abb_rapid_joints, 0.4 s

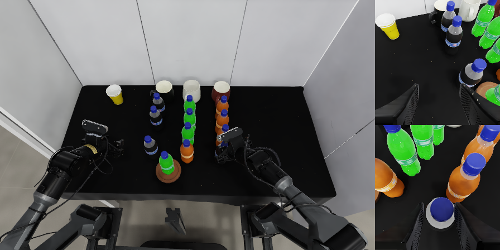R joints 29 59 -35 -5 30 5, 246 -175 152, 60 31 -73, 47 -89 0, 37. L joints -22 45 -44 3 46 -4, 236 229 224, 68 -22 -70, -31 -95 0, 51. Camera -126 -47 912, 52 2 -85, 0 -100 -2
T_ROB_R: MoveAbsJ [29.3,59.3,-35.5,-4.8,30.4,5.5], vmax, fine, tool0;
T_ROB_R: g_MoveTo 36.7;
T_ROB_L: MoveAbsJ [-22.2,45.4,-44.4,3.4,46.3,-4.1], vmax, fine, tool0;
T_ROB_L: g_MoveTo 51.0;

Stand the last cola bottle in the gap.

T_ROB_R: MoveAbsJ [29.0,58.9,-36.9,-4.1,31.0,4.7], vmax, fine, tool0;
T_ROB_R: g_MoveTo 12.4;
T_ROB_L: g_MoveTo 52.0;
